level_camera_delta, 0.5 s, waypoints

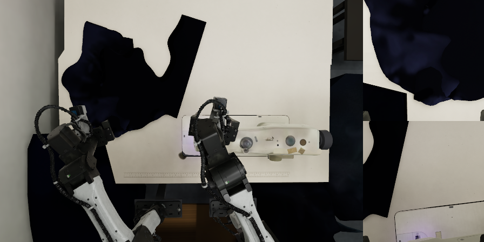R 110 702 -4, 8 82 56, 99 -2 -11, 94. L -290 779 -35, -13 88 45, 97 2 24, 94. Camera 993, 2 100 -2, 100 -2 0

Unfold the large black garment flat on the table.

R453517546511513499499 L442521543508493501500
